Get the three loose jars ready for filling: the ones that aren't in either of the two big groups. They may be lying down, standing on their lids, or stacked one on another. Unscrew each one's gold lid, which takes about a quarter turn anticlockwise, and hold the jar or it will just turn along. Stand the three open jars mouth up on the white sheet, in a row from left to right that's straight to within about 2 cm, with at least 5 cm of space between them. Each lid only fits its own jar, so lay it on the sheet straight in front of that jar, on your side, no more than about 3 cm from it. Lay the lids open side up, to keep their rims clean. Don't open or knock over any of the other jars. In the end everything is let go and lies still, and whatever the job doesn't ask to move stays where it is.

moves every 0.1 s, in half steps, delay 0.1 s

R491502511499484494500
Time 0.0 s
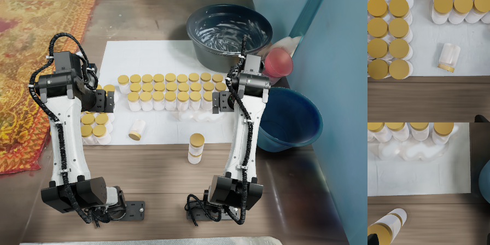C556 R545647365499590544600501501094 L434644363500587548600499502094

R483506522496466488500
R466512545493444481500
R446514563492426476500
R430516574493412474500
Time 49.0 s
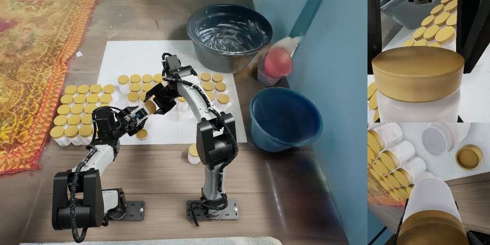C556 R471670381433574504567563460055 L464679382553528580559555441054

R502498497591394493490
R502500494591394493490
R502498494591396493490
R502498494585402494490
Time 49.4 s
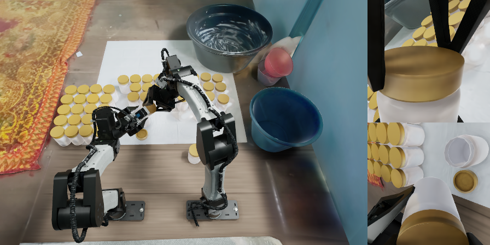C556 R471670381433575502573564524055 L464679382553528580559555441054

R502498494581406494490
R502498494568420495490
R502498494558430495490
R504498491538452496490
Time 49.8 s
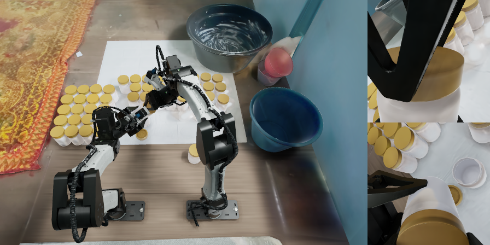C556 R471671381434576502556546569055 L464679382552529580560554441054

R506498487521468497490
R512490486508482498490 L503494499
R517482485503488499490 L503492499
R523472487500492500490 L503492499
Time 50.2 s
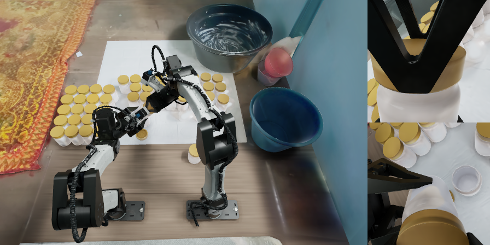C556 R472670381435576502547539579055 L464680382552530580560554441054

R529464488 L502492501
R527462492500496500490 L502494501
R524464497503498502490 L502496501
R516472498
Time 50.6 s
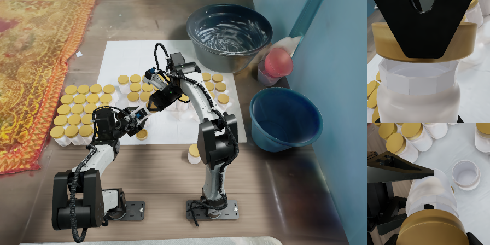C556 R475667380435576501547539579055 L464679382553529580560555441054

R511480498
R508480498
R504478501
R504478501
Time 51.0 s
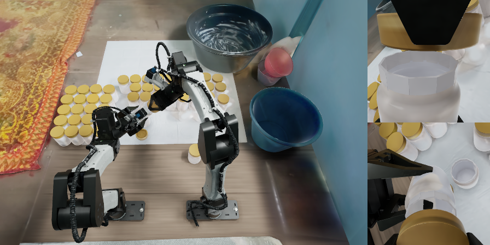C556 R476667380436577500547539579055 L464679382553528580559555441054

R504478501
R504484501
R503488499
R501492498
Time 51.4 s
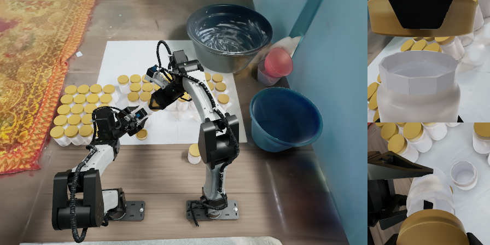C556 R477665380435576501546539580055 L464679382553528580559555441054

R501492498
R501494498
R500494500
R500496500
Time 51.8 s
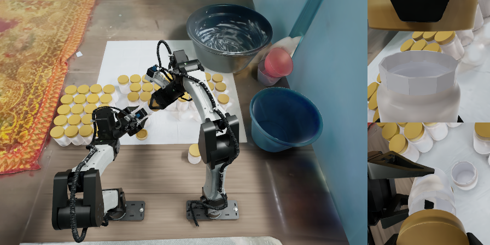C556 R477665380435576501546539580055 L464679382553528580559555441054

hold
hold
hold
hold
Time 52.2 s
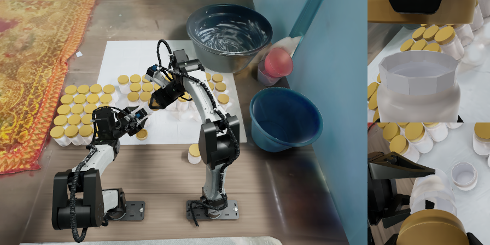C556 R477664380434575502546538580055 L464679382553528580559555441054

hold
R507480519507504504490
R515458539514506512490
R535460581521522523490
R550476612525534531490
R560506623525542535490 L477506506496484495490
R563526623524544540490 L454512515491470489490
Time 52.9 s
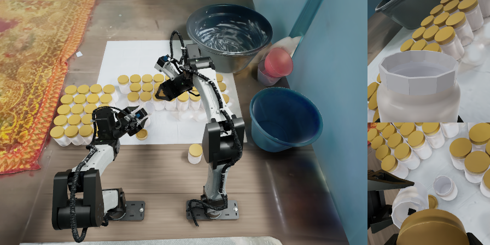C556 R486660393428567519554536576055 L464679382553528580559555441054

R561528607526542544490 L472506539484454473490
R562518598531540544490 L491498561480440461490
R564502578536536543490 L543476576485438442490
R564492563539532543490 L577442587499436430490
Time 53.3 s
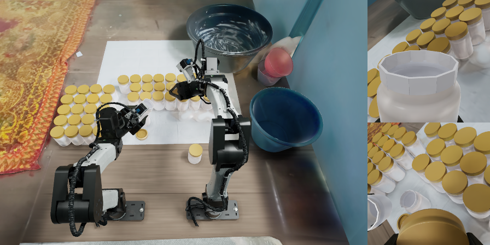C556 R499670404424552539563544564055 L467682387543532584575539447054

R562488536540528541490 L594452579509438425490
R562486519541526539490 L595478567513440422490
R559484494541522536490 L567540540508446433490
R558480478540520534490 L543576521506452447490
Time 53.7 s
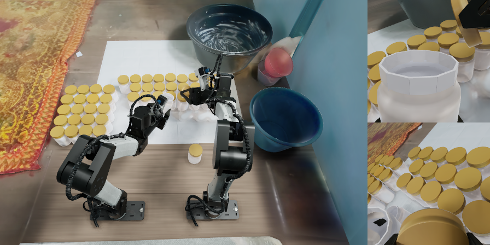C556 R510675405424533556565549558055 L491688394538526589590514458054

R552482458538516530490 L514580514508458459490
R546486444535514528490 L499584509507466471490
R534488438528512523490 L483562515509472479490
R525490440524510518490 L475544524510476485490
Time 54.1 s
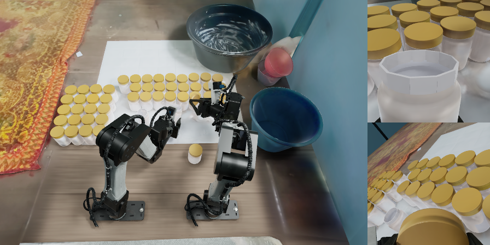C556 R519679395427518566563554556055 L496709395531528591594503467054

R515484452520506513490 L476516530510480488490
R511486464518506509490 L476518530507482493490
R505484482516504505490 L476518518502484497490
R502488489512504503490 L473516511499484497490
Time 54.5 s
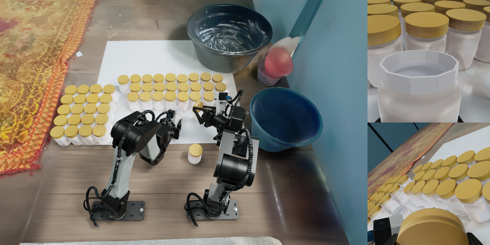C556 R520679389427511568561556557055 L497711398530521593595500469054

R501488496509502501490 L471516505497486501490
R502494497507504500490 L471516505496486499490
R502496497504504501490 L471516505496486502490
R503498499504504501490 L471516505496486502490
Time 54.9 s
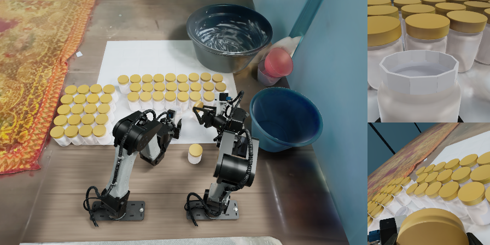C556 R520678389427508568560555558055 L497711398530520593595499470054

R503498499504504501490 L473516504496486502490
R503496502506504499490 L477516502496488502490
R503498502 L483516501495490504490
R504500505 L487514498495494504490
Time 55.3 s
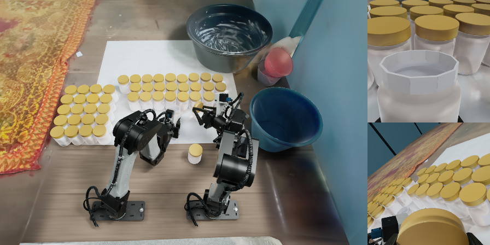C556 R520678388427507568560553559055 L495711399526519595597498474054

R505504503 L492514497495496504490
R503504502 L495514497493500503490
R503506502 L499514494493502503490
R501506503 L501514496495502504490
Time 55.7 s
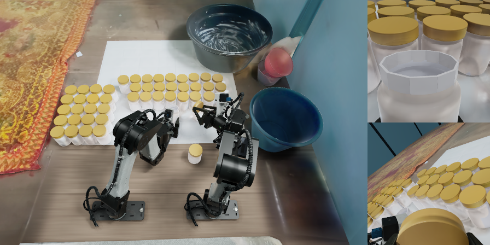C556 R520677388427506568561553560055 L494711400524520595597498476054

R501504503 L502512494495502504490
R502504501 L501512496495502504490
R500504500 L501512496
R500504500 L501512496
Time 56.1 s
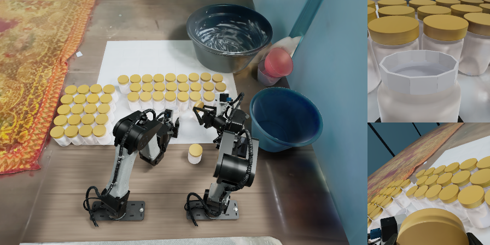C556 R521677388428506569561553559055 L494711400523520595597498476054

R500504500 L501512496
R500504500 L501510496
R500504500 L501510496
R500504500 L501510496
R500504500 L502508497
L502506497
L502506497
L499508487489502505533
L494508480482502510533
L498482470478506507528
L513426473488512499500
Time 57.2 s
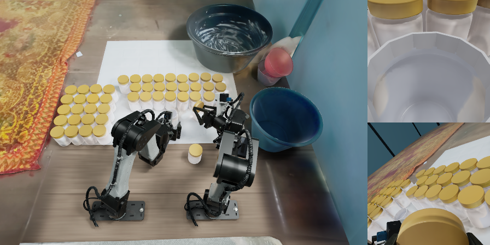C556 R521677388428507569561553559055 L491717396521534592597502477085

L524396478488518490500
L532374488487524477500
L529388488475526465500
L525408490464526460500
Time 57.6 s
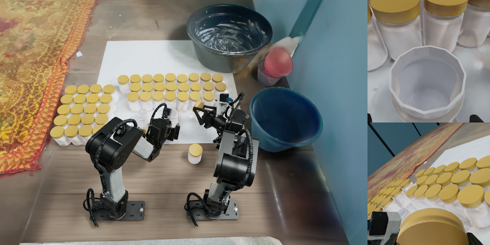C556 R521678388428507569561553559055 L489707391526547584596498472085

L524422485454526450500
L523424477446526443500
L518416469443522434500
L518406466442518428500
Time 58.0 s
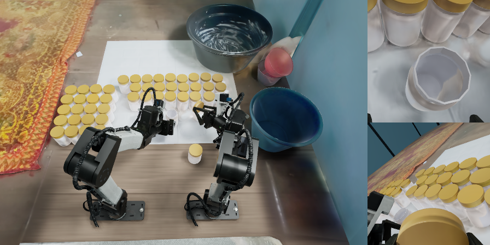C556 R521678388428507569561553559055 L485704387540566564592471474085

L526392467444514425500
L534382467446510421500
L545368475447508420500
L551360481450504419500
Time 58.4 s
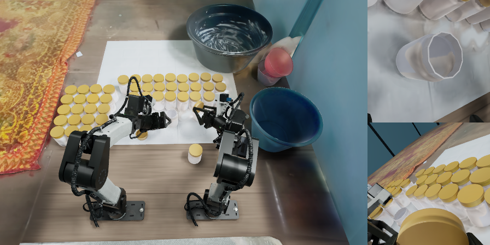C556 R521678388428507569561553559055 L483697382559570540578437495085

L562356497451504422500
L569364507448502423500
L586382526445506430500
L596396537445506435500
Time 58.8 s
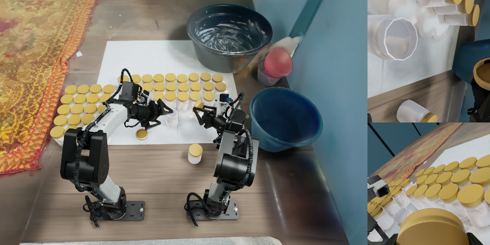C556 R521678388428507569561553559055 L490683381578558523554419521085

L608416543454510446500
L619432538463514454500
L607442527478516464500
L586448526490514472500
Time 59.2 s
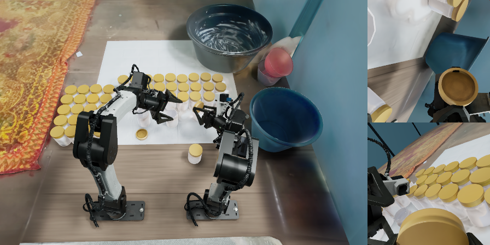C556 R521678388428507569561553559055 L503681386587549506541421546085

L555446522504510476500
L538442523512508479500
L529444517518508481500
L528444519519508482500
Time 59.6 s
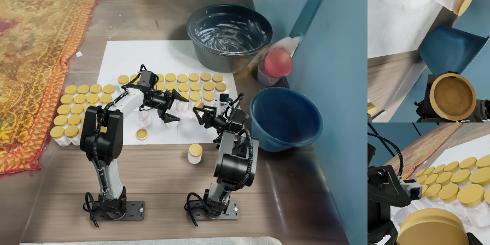C556 R521678388428507569561553559055 L506681387588547503539424552085

L528446519521510483500
L528446519521510483500
L525452517520508484500
L518468512518506488500
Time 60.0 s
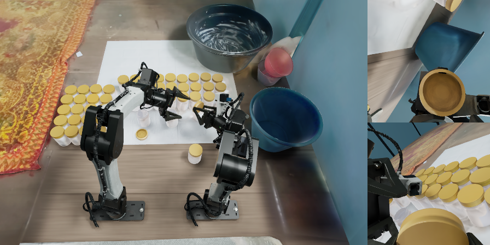C556 R521678388428507569561553559055 L509676388590543502537421548085

L511482512514504493500
L504488512512502496500
L502494511508500498500
L500498507
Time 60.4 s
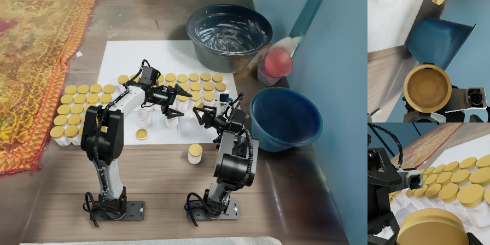C556 R521678388428507569561553559055 L510674389592540502535417544085

L499500504
hold
hold
hold
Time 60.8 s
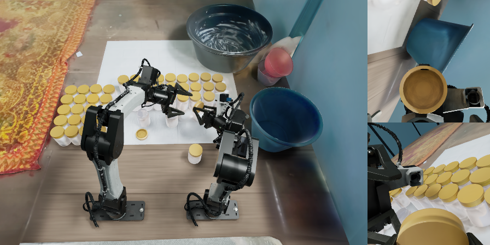C556 R521678388428507569561553559055 L510674389592539503534416543085

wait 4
L507504507503498502500
L517504514506496502500
L536508511506496502500
L547514509505496503500
L547524505
L540532505497494505500
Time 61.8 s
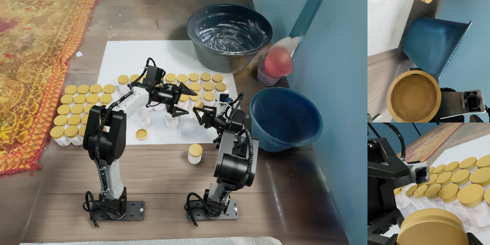C556 R521678388428507569561553559055 L517673389592538502534414538085

L526534505495494504500
L514534504494492506500
L505530503494492506500
L501526503494492506500
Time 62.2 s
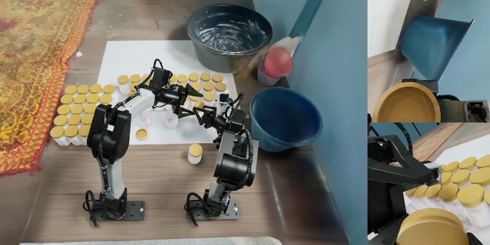C556 R521678388428507569561553559055 L521675390593538502534414538085

L497526501494494506500
L497526501494494506500
L496526499494494506500
L496526499494494506500
